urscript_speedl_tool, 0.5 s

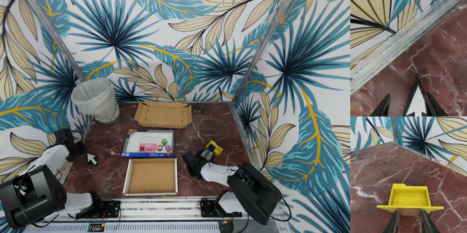R 222 724 311, 64 30 70, 74 0 -67, 30. L -553 731 304, -35 89 28, 64 1 77, 46. Camera 798, 1 78 62, 100 -1 0

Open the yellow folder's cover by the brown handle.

speedl(in_tool([0.000, 0.000, -0.001, 0.00, 0.01, 0.00]), a=5) # right
rq_move(188) # right
speedl(in_tool([0.000, 0.000, 0.000, 0.00, 0.00, 0.00]), a=5) # left
rq_move(130) # left
